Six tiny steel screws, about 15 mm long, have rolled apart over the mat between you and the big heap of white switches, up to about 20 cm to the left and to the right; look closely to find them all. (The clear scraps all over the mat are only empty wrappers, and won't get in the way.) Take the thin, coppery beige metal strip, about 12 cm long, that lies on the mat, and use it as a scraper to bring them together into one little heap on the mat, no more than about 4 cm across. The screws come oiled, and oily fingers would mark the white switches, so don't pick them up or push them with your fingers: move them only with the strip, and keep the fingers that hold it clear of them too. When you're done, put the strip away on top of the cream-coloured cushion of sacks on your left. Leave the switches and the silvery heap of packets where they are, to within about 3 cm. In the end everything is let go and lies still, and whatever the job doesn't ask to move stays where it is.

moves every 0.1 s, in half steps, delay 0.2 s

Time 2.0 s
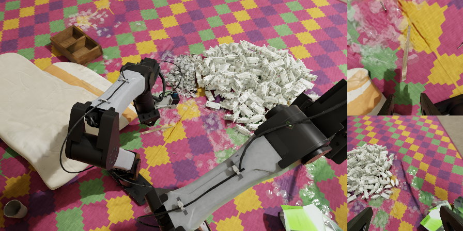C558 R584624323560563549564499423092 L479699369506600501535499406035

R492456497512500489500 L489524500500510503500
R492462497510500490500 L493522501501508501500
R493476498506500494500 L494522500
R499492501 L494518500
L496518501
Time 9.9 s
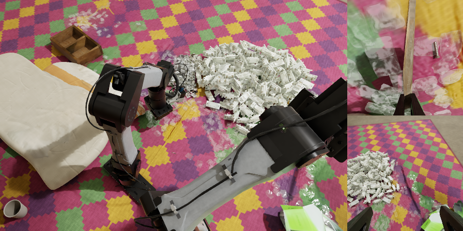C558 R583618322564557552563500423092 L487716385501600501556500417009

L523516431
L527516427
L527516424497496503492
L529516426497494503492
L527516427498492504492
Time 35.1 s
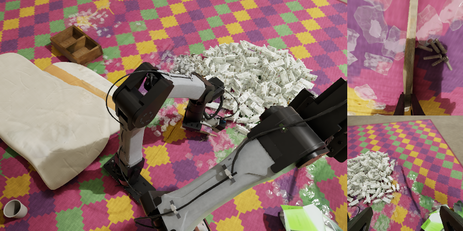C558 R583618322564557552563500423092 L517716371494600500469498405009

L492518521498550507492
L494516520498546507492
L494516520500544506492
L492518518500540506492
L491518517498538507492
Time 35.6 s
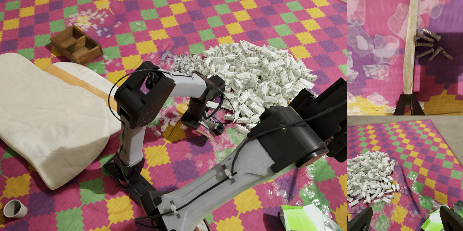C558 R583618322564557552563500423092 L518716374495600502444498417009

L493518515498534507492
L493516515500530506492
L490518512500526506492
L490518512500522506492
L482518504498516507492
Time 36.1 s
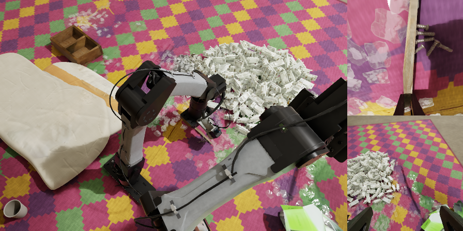C558 R583618322564557552563500423092 L519716375496600503426499433009

L472518496497510508492
L470518495498504507492
L469518494498502507492
L479516498494494506492
L489514503487488504492
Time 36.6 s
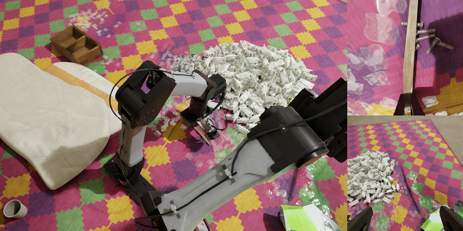C558 R583618322564557552563500423092 L519716375497600503420499441009

L493490507492474500492
L498470507494462497492
L500470500499464499492
L501472499501470499492
L501482501501480499492
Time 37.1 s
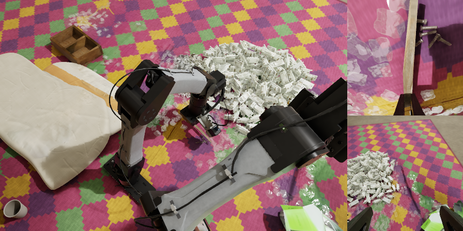C558 R583618322564557552563500423092 L519712376496600501426498433009

L499490501500486500492
L496496501500490500492
L494500500500492500492
L494500500500492500492
L494500500500492500492
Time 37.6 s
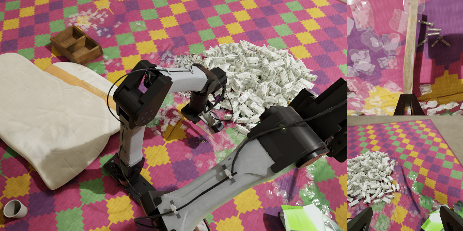C558 R583618322564557552563500423092 L520710376497600501430499428009

L496500498
L496500498
L496502498
L497502497
L496504496
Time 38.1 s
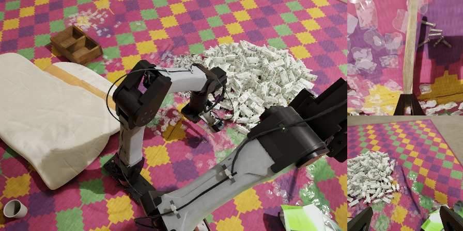C558 R583618322564557552563500423092 L520710376497600502432500426009

L497504497
L497504497
L496504496
L497504497
L497504497
L497504497
L497502497
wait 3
L485510487498508504492
L470520474500514508492
L457518469501524507492
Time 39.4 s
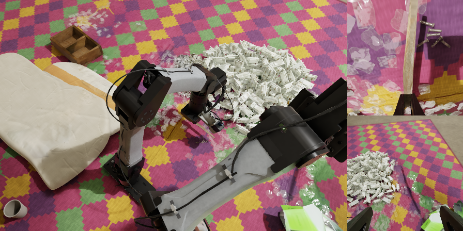C558 R583618322564557552563500423092 L519710376497600501432499426009

L455510473503532503492
L460504478504536499492
L460504478504538499492
L468514484503532500492
L478524491503526500492
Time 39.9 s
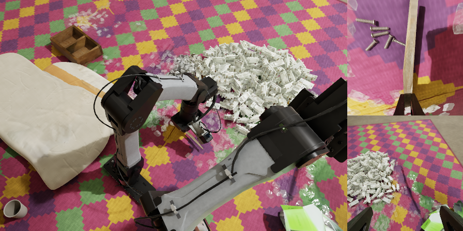C558 R583618322564557552563500423092 L510713368494600500424495436009

L489534497504518504492
L496538496504514510492
L510522507507508507492
L519514517507506504492
L528516521
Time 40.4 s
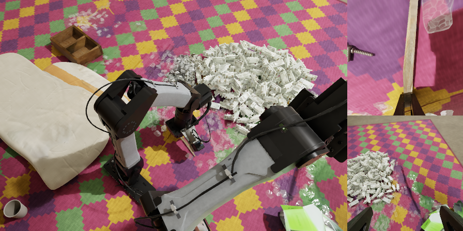C558 R583618322564557552563500423092 L506716365494600503416496445009

L536516526
L540516525500502503492
L542516527
L540516525
L540516522
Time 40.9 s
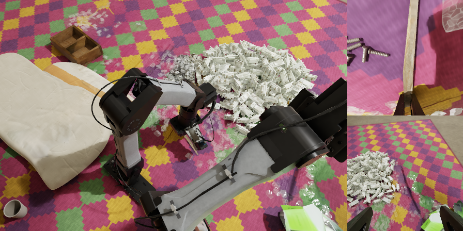C558 R583618322564557552563500423092 L510716368493600504416496447009

L535516519
L534516518
L528516515
L524516513
L511508506497504500492
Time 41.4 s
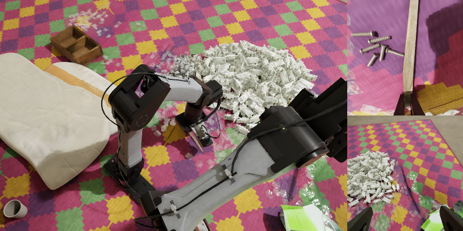C558 R583618322564557552563500423092 L514716370493600504415496447009

L499502501492506497492
L506482506494520494492
L518464513497534491492
L519456515500534492492
L522456523504526490492
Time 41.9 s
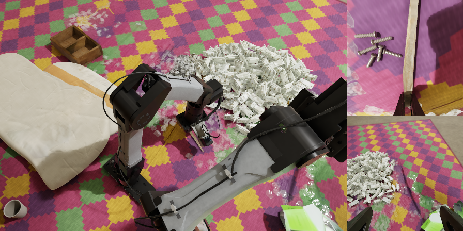C558 R583618322564557552563500423092 L515716370493600502413495451009

L516468520504516493492
L514480517503510494492
L514484517503506494492
L514484517503504494492
L514484517503504494492
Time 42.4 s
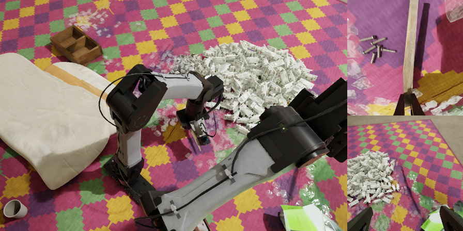C558 R583618322564557552563500423092 L515712370495600502408496462009

L514484517503502494492
L512488513
L506494506
hold
hold
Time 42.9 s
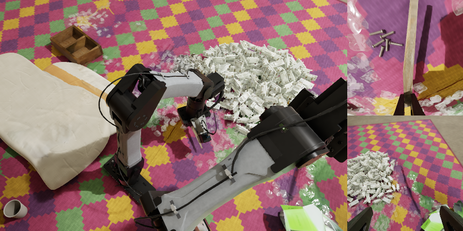C558 R583618322564557552563500423092 L517710372497600503407499463009

hold
hold
L496496504501494501492
L491490508501486501492
L480478516501470501492
L471468525501458501492
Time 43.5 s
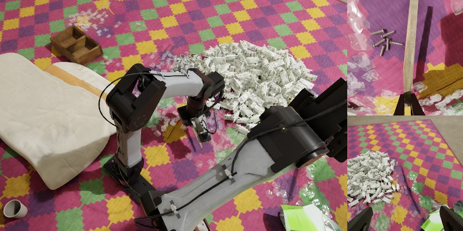C558 R583618322564557552563500423092 L516710373497600503407498462009

L464462529504448499492
L462462530504444499492
L456466526504444499492
L456468526506442500492
L453470520504442502492
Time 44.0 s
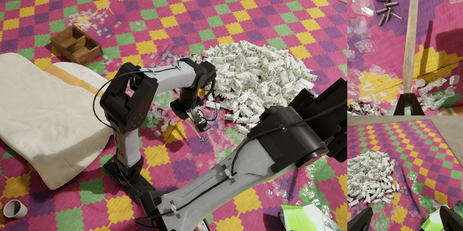C558 R583618322564557552563500423092 L508703378495600501422497437009

L453472520504442502492
L447478517504442502492
L444480514503444503492
L443484510503444503492
L440488507501444504492
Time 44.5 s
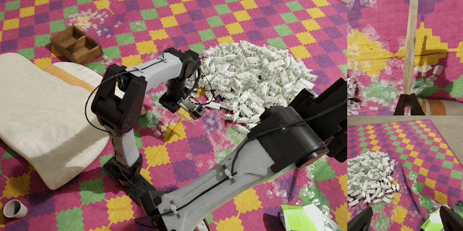C558 R583618322564557552563500423092 L499698381494600500446497416009

L440490504501442504492
L436494500498442504492
L438496498498444504492
L438500496498444504492
L439502491497444506492
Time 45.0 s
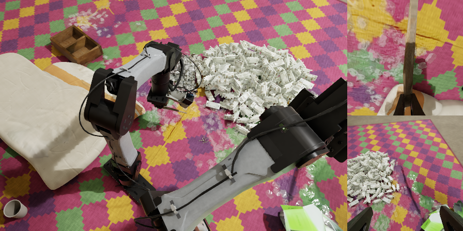C558 R583618322564557552563500423092 L487694383494600498480497402009

L438504487497444506492
L438506487496444504492
L437508486496444504492
L438510484494444506492
L441510482494444506492
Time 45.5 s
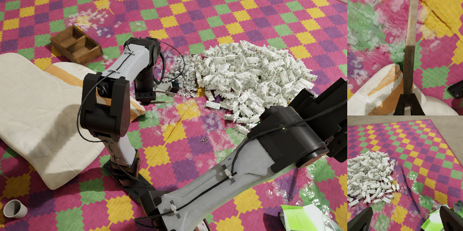C558 R583618322564557552563500423092 L474692385494600497515498401009

L441512482493444504492
L440514483493444504492
L440518483493446504492
L441520484491446503492
L444522484491446503492
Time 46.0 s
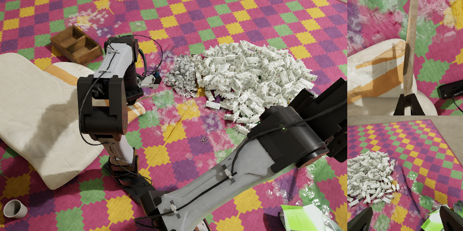C558 R583618322564557552563500423092 L460691384495600495552498415009

L442524486491444503492
L445526489493444501492
L444528493493444501492
L445528494494446500492
L443528499496446501492
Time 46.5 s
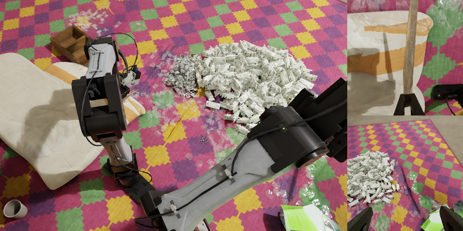C558 R583618322564557552563500423092 L448692383496600493576498435009

L443528499499446501492
L443528499497444500492
L445532494496444501492
L448538494494444500492
L452546490494448500492
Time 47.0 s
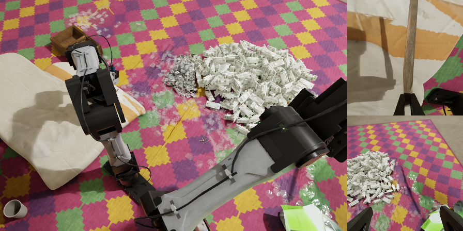C558 R583618322564557552563500423092 L436695381499600491594498465009

L461550485493454498492
L476544484492468497492
L488548481490482496492
L491552481490492496492
L496548482490496496492
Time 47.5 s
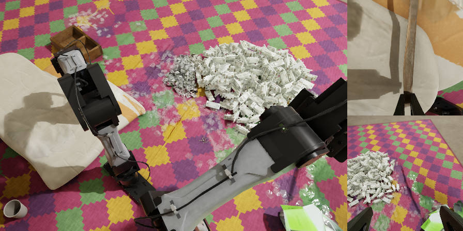C558 R583618322564557552563500423092 L427699380501600491600498492009

L502542482489498494492
L503538483490500496492
L500530489493500498492
L500522492494500500492
L500510494497498500492
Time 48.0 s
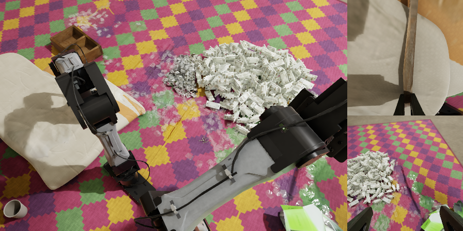C558 R583618322564557552563500423092 L425702380501600491600498495009

L497500497500498503492
hold
hold
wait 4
L497504497
L497504497
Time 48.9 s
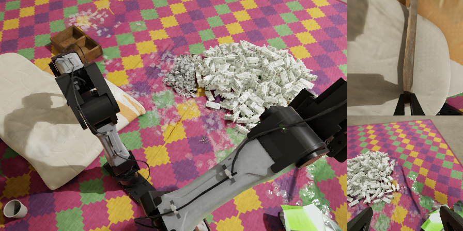C558 R583618322564557552563500423092 L425702380501600492600498495009

L500504497
L500504497
L500504497
L503504497
L503504497
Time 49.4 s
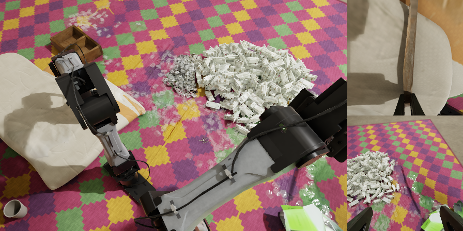C558 R583618322564557552563500423092 L424702380500600492600500496009

L503504497
hold
L501502499499500499524
L501500499499500499524
L501500499499500499517
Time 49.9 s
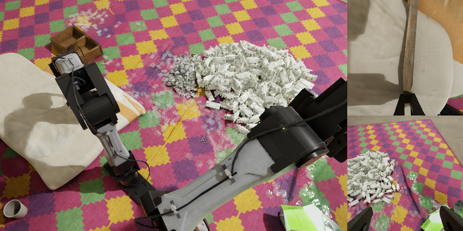C558 R583618322564557552563500423092 L424702380500600492600500496012

hold
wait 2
L501488501
L500474503
L498438504
L493404513506500503500
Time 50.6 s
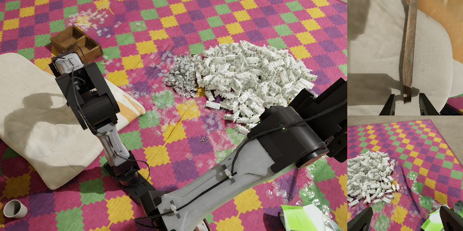C558 R583618322564557552563500423092 L425702379502599489600498496032

L488400520510500507500
L488410520511500506500
L490444515508502506500
L493468513507502504500
L496482510506502503500
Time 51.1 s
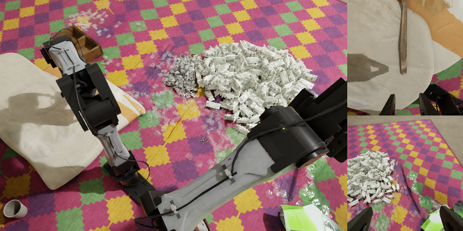C558 R583618322564557552563500423092 L425687379501599490600498496032

L496482507
L496482507
L496482507
L496486507
L498490504
L500494503
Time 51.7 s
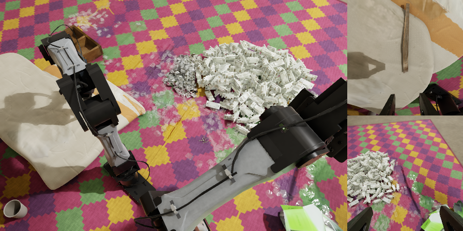C558 R583618322564557552563500423092 L424686380501600491600499496032

hold
hold
hold
hold
hold
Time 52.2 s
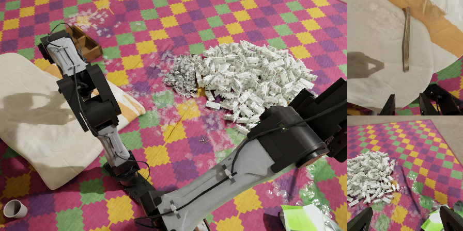C558 R583618322564557552563500423092 L424685380500600492600500496032

hold
hold
hold
hold
hold
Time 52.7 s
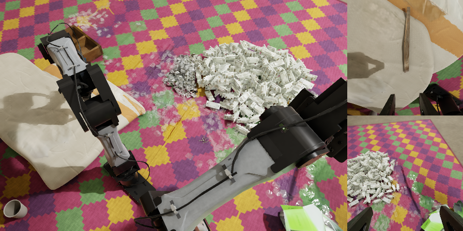C558 R583618322564557552563500423092 L424685380500600492600500496032

hold
hold
hold
hold
hold
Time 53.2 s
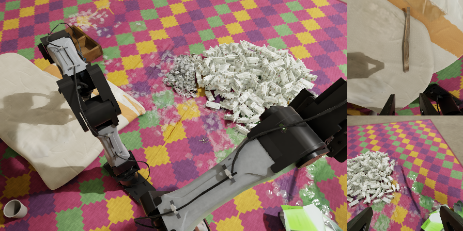C558 R583618322564557552563500423092 L424685380500600492600500496032

done
